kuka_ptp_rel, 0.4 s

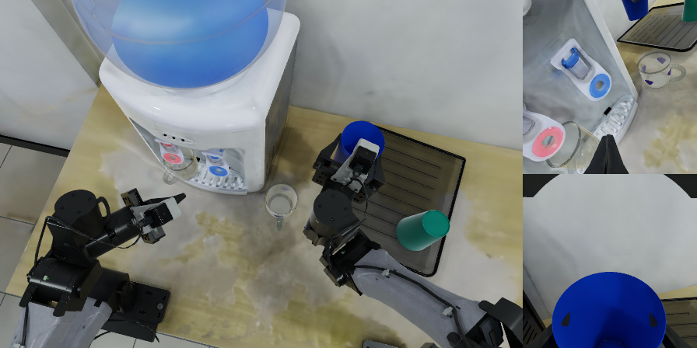R joints 51 95 44 47 64 7, 364 -102 214, 97 -23 -5, -24 -97 -6, 75. L joints -1 19 18 -25 36 45, 206 213 164, 72 -60 -36, -70 -57 -44, 0. Camera 58 14 806, 34 8 -94, 22 -97 0

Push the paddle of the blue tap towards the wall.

R: PTP_REL {A1 -7.25, A2 4.68, A3 0.78, A4 5.16, A5 -3.53, A6 -1.11}
R: GRIP(53.5)
L: PTP_REL {A1 0.51, A2 0.05, A3 0.03, A4 -0.15, A5 0.46, A6 0.29}
